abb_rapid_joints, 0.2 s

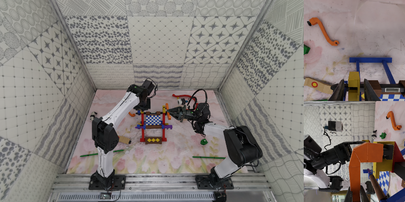R joints 16 93 43 52 -62 91, 338 -55 227, 22 98 1, -1 1 -100, 12. L joints -31 113 114 -75 -12 -31, 389 115 197, 34 2 -94, 2 -100 -1, 32. Camera -118 57 881, 64 -1 -77, 0 -100 0
T_ROB_R: MoveAbsJ [15.8,93.4,42.9,52.2,-62.0,91.1], vmax, fine, tool0;
T_ROB_R: g_MoveTo 12.0;
T_ROB_L: MoveAbsJ [-31.4,113.1,114.4,-74.7,-11.8,-31.0], vmax, fine, tool0;
T_ROB_L: g_MoveTo 31.5;

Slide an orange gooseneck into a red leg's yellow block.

T_ROB_R: g_MoveTo 0.0;
T_ROB_L: MoveAbsJ [-30.9,112.8,113.5,-73.4,-11.4,-30.7], vmax, fine, tool0;
T_ROB_L: g_MoveTo 32.6;
